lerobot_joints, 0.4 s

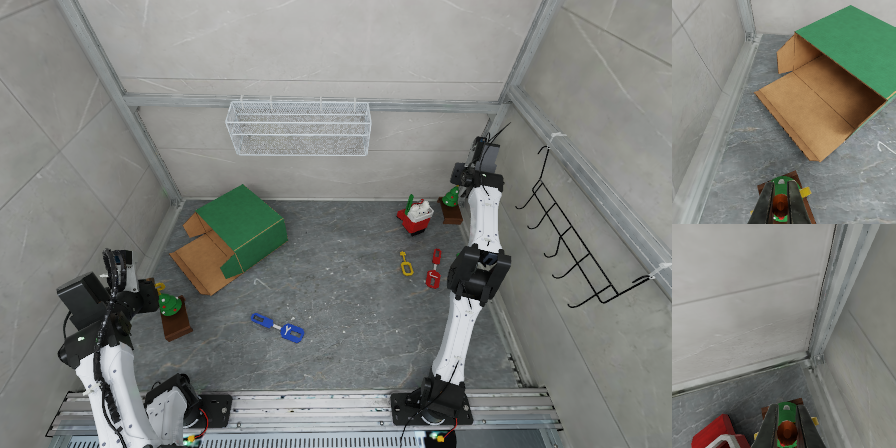R joints -17 137 146 -41 -2 2, 627 -486 255, 81 -21 -54, -27 -96 -4, 11. L joints 37 42 45 -41 24 18, 238 399 224, 82 11 -56, 13 -99 -1, 11. Camera -124 -42 876, 65 -2 -76, -1 -100 2
{"right_j1.pos": -16.9, "right_j2.pos": 137.4, "right_j3.pos": 146.0, "right_j4.pos": -41.1, "right_j5.pos": -2.0, "right_j6.pos": 1.5, "right_grip.pos": 12, "left_j1.pos": 36.9, "left_j2.pos": 42.2, "left_j3.pos": 45.2, "left_j4.pos": -40.5, "left_j5.pos": 23.7, "left_j6.pos": 18.1, "left_grip.pos": 12}

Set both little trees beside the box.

{"right_j1.pos": -17.0, "right_j2.pos": 135.3, "right_j3.pos": 145.7, "right_j4.pos": -37.9, "right_j5.pos": -2.1, "right_j6.pos": 1.1, "right_grip.pos": 0, "left_j1.pos": 37.3, "left_j2.pos": 42.2, "left_j3.pos": 46.4, "left_j4.pos": -38.7, "left_j5.pos": 24.0, "left_j6.pos": 18.0, "left_grip.pos": 0}
